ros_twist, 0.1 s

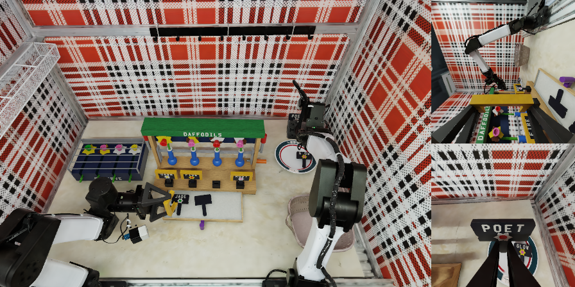R 536 -378 169, 76 -5 -65, -7 -100 0, 13. L 206 71 200, -3 -100 1, -2 0 -100, 77. Camera -130 -72 877, 64 1 -77, 0 -100 -1

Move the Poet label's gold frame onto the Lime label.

right_twist: {linear: {x: -0.013, y: 0.007, z: -0.074}, angular: {x: 0.17, y: 1.04, z: -0.13}}
right_gripper: {position: 0.000}
left_twist: {linear: {x: 0.011, y: -0.002, z: 0.009}, angular: {x: 0.02, y: -0.04, z: 0.10}}
left_gripper: {position: 0.036}
